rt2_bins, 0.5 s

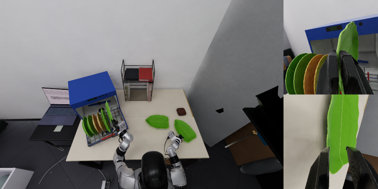R 302 -293 64, 61 -52 -60, 33 -51 79, 23. L 352 261 303, 71 67 19, 70 -69 -19, 4. Camera -46 71 1051, 65 -3 -76, -4 -100 1

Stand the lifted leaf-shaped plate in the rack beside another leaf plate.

0 124 128 126 135 130 124 180 125 130 121 131 127 131 255
